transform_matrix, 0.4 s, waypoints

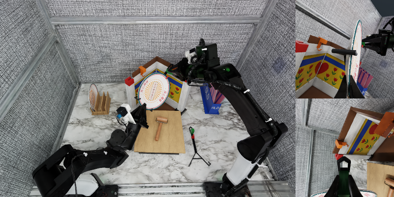R 419 -51 394, 57 68 -46, 1 -57 -82, 16. L 293 79 301, 85 -41 33, -52 -73 44, 5. Camera -151 66 873, 65 -1 -76, -2 -100 0
right matrix: 0.820 0.011 0.573 0.419 -0.464 -0.573 0.676 -0.051 0.336 -0.820 -0.464 0.394; gripper: 0.016
left matrix: -0.062 -0.518 0.853 0.293 0.546 -0.733 -0.406 0.079 0.835 0.441 0.328 0.301; gripper: 0.005

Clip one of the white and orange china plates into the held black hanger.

right matrix: 0.827 0.020 0.562 0.421 -0.451 -0.576 0.682 -0.051 0.337 -0.817 -0.467 0.393; gripper: 0.000
left matrix: -0.068 -0.503 0.862 0.295 0.539 -0.745 -0.392 0.080 0.839 0.438 0.322 0.299; gripper: 0.000
